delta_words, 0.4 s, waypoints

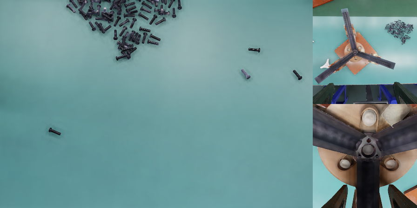R 421 745 465, 0 100 0, 99 0 14, 63. L -313 521 422, 9 88 47, 99 -2 -15, 92. Camera 836, 1 89 46, 100 -1 0

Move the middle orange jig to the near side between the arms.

R left 1 down 9 near 3 tipaway 0 close 1 L right 0
